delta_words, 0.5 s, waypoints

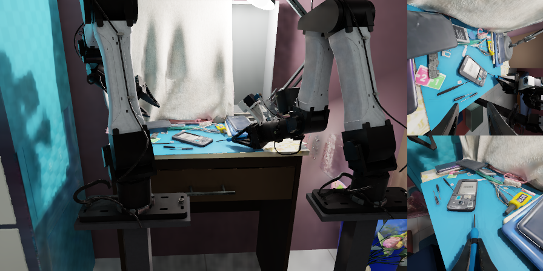R 100 353 876, -82 38 43, 48 7 87, 11. L -149 268 890, 68 64 35, 70 -71 -6, 40. Camera 380, 0 37 93, 100 -1 0

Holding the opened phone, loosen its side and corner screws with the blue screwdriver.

R left 2 up 5 away 16 tipaway 5 cw 2 tipleft 2 close 11 L left 1 down 3 tipaway 0
